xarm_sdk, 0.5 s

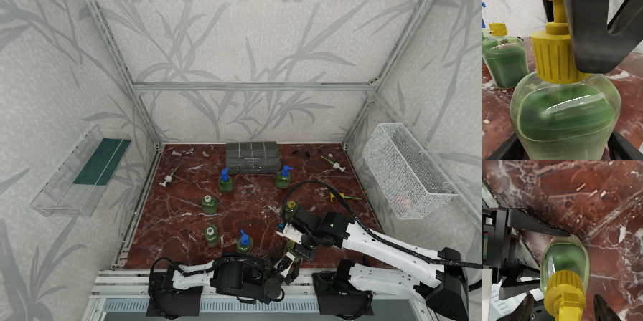R 104 -148 117, 8 15 -99, 88 -47 0, 50. L 96 -135 34, 74 -67 -9, -67 -74 2, 69. Camera -115 56 886, 64 1 -77, 1 -100 -1
right.set_servo_cartesian([103.6, -147.9, 116.6, -179.8, -9.8, 62.0])
right.set_gripper_position(456)
left.set_servo_cartesian([95.7, -135.1, 34.3, 167.3, -84.7, -29.4])
left.set_gripper_position(632)

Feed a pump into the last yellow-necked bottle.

right.set_servo_cartesian([104.9, -161.5, 177.2, -183.7, -22.8, 69.3])
right.set_gripper_position(455)
left.set_servo_cartesian([96.9, -134.8, 34.2, 172.2, -84.8, -34.1])
left.set_gripper_position(841)
